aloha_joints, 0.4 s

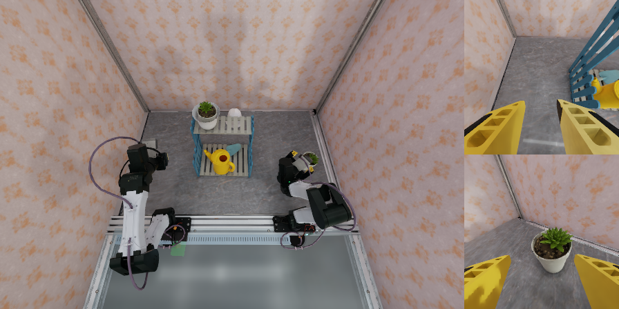R joints 15 78 15 36 60 32, 298 -370 110, 66 -72 -22, -75 -64 -14, 93. L joints 10 46 57 -52 1 0, 248 330 256, 76 7 -65, 10 -100 0, 44. Camera -160 -4 985, 50 0 -87, 0 -100 -1
[0.177, 0.798, 1.002, -0.901, 0.016, 0.008, 0.47, 0.269, 1.358, 0.261, 0.632, 1.054, 0.563, 1.00]

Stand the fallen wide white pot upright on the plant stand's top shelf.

[0.177, 0.798, 1.002, -0.901, 0.016, 0.008, 0.47, 0.411, 1.185, 0.456, 0.215, 1.029, 0.469, 1.00]
